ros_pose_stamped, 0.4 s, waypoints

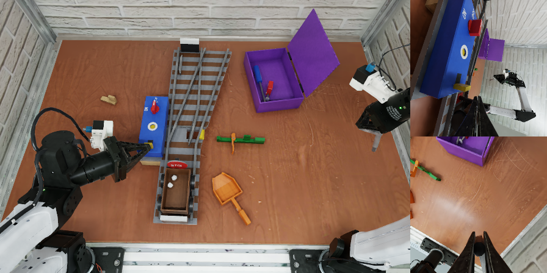R 310 -377 158, 17 21 -96, 52 -85 -9, 14. L 249 153 128, 52 -80 -31, 18 -25 95, 0. Camera -6 6 716, 44 0 -90, 1 -100 0
right_pose: {position: {x: 0.3104, y: -0.3765, z: 0.1578}, orientation: {x: -0.955, y: -0.264, z: -0.111, w: 0.080}}
right_gripper: {position: 0.0141}
left_pose: {position: {x: 0.2495, y: 0.1528, z: 0.1276}, orientation: {x: 0.773, y: 0.235, z: 0.162, w: 0.567}}
left_gripper: {position: 0.0000}

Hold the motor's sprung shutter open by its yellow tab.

right_pose: {position: {x: 0.3098, y: -0.3206, z: 0.1790}, orientation: {x: -0.940, y: -0.282, z: -0.167, w: 0.097}}
right_gripper: {position: 0.0000}
